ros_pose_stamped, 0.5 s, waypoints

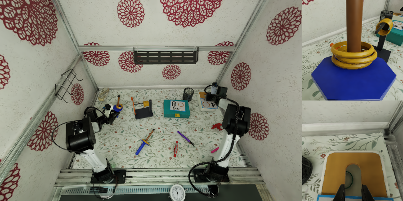R 570 -440 104, 79 -4 -61, -6 -100 -1, 21. L 398 299 116, 69 -69 -24, -71 -71 -1, 19. Camera -127 54 885, 64 -1 -77, -1 -100 0
right_pose: {position: {x: 0.5704, y: -0.4400, z: 0.1038}, orientation: {x: 0.896, y: -0.030, z: 0.444, w: 0.009}}
right_gripper: {position: 0.0210}
left_pose: {position: {x: 0.3980, y: 0.2994, z: 0.1162}, orientation: {x: 0.726, y: -0.304, z: 0.570, w: 0.234}}
left_gripper: {position: 0.0189}

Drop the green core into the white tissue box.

right_pose: {position: {x: 0.5712, y: -0.4402, z: 0.1292}, orientation: {x: 0.886, y: -0.026, z: 0.463, w: 0.017}}
right_gripper: {position: 0.0216}
left_pose: {position: {x: 0.3981, y: 0.2994, z: 0.1165}, orientation: {x: 0.727, y: -0.304, z: 0.570, w: 0.235}}
left_gripper: {position: 0.0000}
